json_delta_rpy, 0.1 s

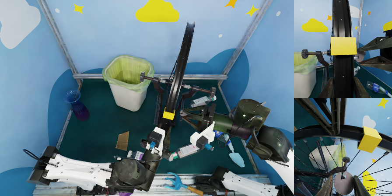R 168 -78 431, 45 86 -24, 22 15 96, 32. L 123 3 417, 88 -45 15, -46 -89 5, 30. Camera -101 86 870, 61 -4 -79, -3 -100 3

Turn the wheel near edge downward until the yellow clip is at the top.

{"right": {"grip": 0.30}, "left": {"position": {"x": 0.2, "y": -1.4, "z": -21.9}, "rotation": {"roll": 0.4, "pitch": -0.8, "yaw": -0.8}, "grip": 0.29}}
